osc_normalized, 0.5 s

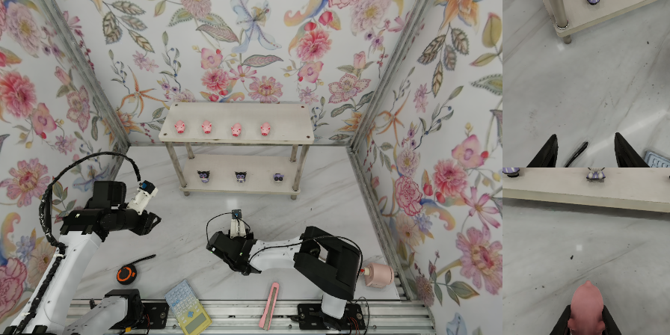R 265 -14 57, 82 3 -58, 6 -100 3, 26. L 249 267 177, 50 -25 -83, -43 -90 1, 55. Camera -125 -57 876, 64 0 -77, 0 -100 0

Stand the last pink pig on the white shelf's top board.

[0.231, -0.132, 0.639, -0.019, 0.015, -0.036, 0.52, 0.000, 0.000, 0.000, 0.000, 0.000, 0.000, -0.18]
